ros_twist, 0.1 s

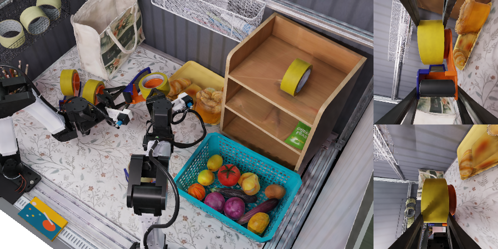R 428 -15 194, 71 67 -21, -3 -26 -97, 42. L 395 98 156, 97 -25 1, -5 -24 -97, 60. Camera -249 -593 1248, 49 33 -81, 55 -83 -1

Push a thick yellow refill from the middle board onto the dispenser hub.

right_twist: {linear: {x: 0.002, y: -0.001, z: -0.009}, angular: {x: 0.00, y: 0.00, z: 0.00}}
right_gripper: {position: 0.000}
left_twist: {linear: {x: -0.002, y: -0.007, z: 0.009}, angular: {x: -0.03, y: -0.04, z: 0.07}}
left_gripper: {position: 0.019}
